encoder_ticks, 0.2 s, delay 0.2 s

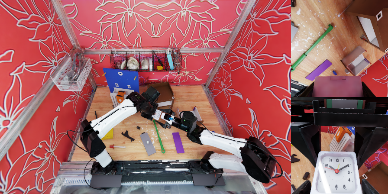R joints 41 67 27 33 -19 -30, 248 -20 225, 50 86 -12, 80 -40 45, 72. L joints -48 93 93 -63 -1 -108, 263 18 236, 32 -33 -89, 80 -42 44, 58. Camera -153 63 862, 66 0 -75, -1 -100 -1
2514,2812,2352,2425,1826,1709,72,1505,3107,3108,1332,2041,823,58

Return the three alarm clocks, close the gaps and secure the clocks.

2496,2729,2289,2426,1826,1711,72,1505,3107,3108,1332,2041,823,17
